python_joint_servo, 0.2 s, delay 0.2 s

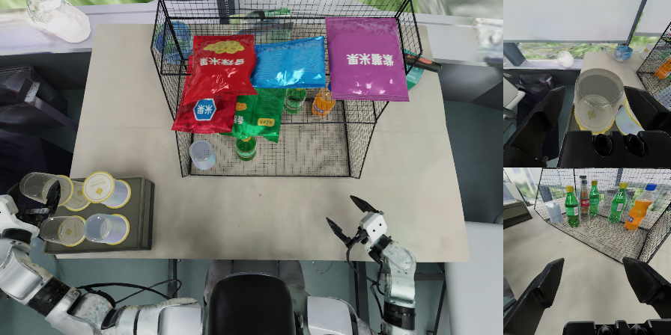R joints 29 -46 -35 -24 45 17 52, 214 -229 116, 74 58 -34, 62 -79 -1, 81. L joints -4 81 48 39 -38 34 -53, 273 474 234, 95 5 -32, 6 -100 0, 81. Camera 136 -3 843, 26 0 -96, -3 -100 -1
right.servo_j([0.511, -0.809, -0.612, -0.425, 0.779, 0.294, 0.906])
right.gripper.move(0.081)
left.servo_j([-0.077, 1.416, 0.835, 0.674, -0.670, 0.598, -0.926])
left.gripper.move(0.081)

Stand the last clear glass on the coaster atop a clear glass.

right.gripper.move(0.082)
left.servo_j([0.063, 1.422, 1.008, 0.603, -0.672, 0.675, -0.958])
left.gripper.move(0.082)
